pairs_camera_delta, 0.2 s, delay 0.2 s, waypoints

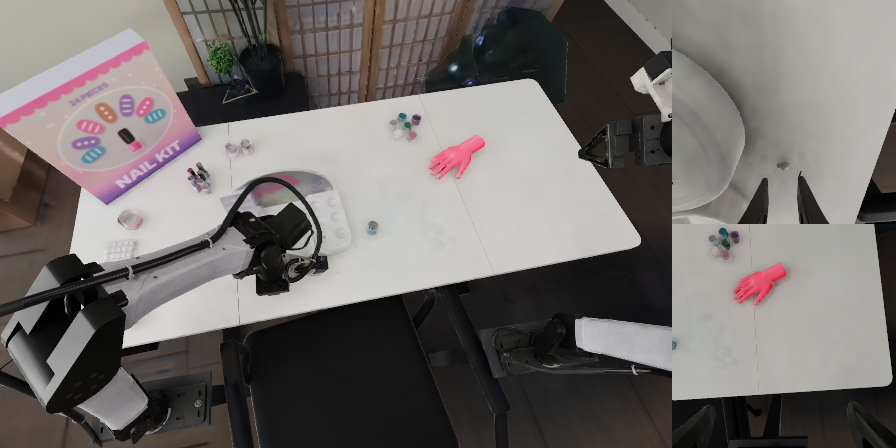R 443 -118 497, -7 -6 100, 99 -10 6, 92. L -132 127 710, 0 43 90, 15 89 -43, 19. Camera 724, 0 -43 -90

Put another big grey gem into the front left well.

R: position x=+0 y=+0 z=+0 | L: position x=+2 y=+8 z=+16 rotation rx=-0.6 ry=-0.5 rz=+0.3 grip=-1
